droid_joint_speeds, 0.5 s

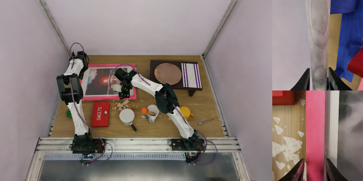R joints 49 138 121 -60 -16 -41, 314 118 45, -6 35 -93, 100 3 -6, 21. L joints 7 128 106 -61 -44 9, 437 480 94, 0 70 -71, 2 -71 -70, 16. Camera -173 16 950, 51 0 -86, 0 -100 0

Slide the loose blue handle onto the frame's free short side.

[-0.01, 0.04, 0.13, -0.13, -0.03, -0.01, 0.89, -0.01, 0.01, 0.02, -0.02, 0.00, -0.01, 1.00]
